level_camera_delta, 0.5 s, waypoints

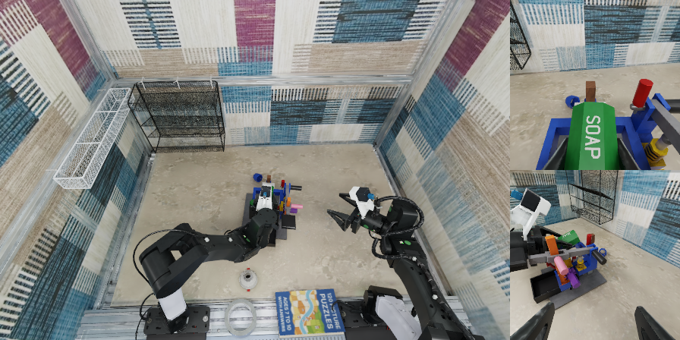R 250 691 399, -74 21 63, 65 1 76, 73. L 30 754 469, 17 22 96, 99 0 -17, 38. Camera 915, -2 79 62, 100 2 0

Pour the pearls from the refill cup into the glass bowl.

R500500499500499499499 L500502500500500500462
